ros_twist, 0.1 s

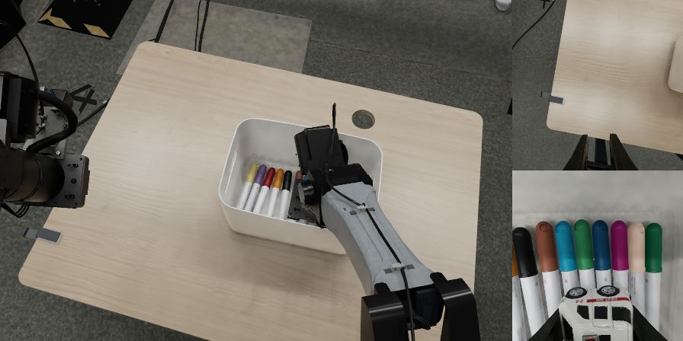R 395 -62 42, 29 0 -96, 4 -100 1, 56. L 256 288 235, 37 8 -93, 19 -98 -1, 22. Camera 61 -35 807, 44 12 -89, 27 -96 0

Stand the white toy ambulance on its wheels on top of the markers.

right_twist: {linear: {x: -0.006, y: 0.002, z: 0.000}, angular: {x: 0.00, y: 0.00, z: 0.00}}
right_gripper: {position: 0.015}
left_twist: {linear: {x: 0.000, y: 0.000, z: 0.000}, angular: {x: 0.00, y: 0.00, z: 0.00}}
left_gripper: {position: 0.021}
